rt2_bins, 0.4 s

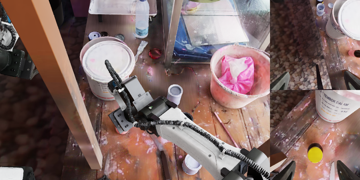R 284 65 156, 34 45 -83, 80 -60 0, 73. L 277 352 328, 50 -1 -86, 0 -100 2, 94. Camera -65 -57 865, 53 13 -84, 23 -97 0

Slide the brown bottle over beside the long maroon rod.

0 131 133 80 128 128 128 59 128 128 128 128 128 128 0
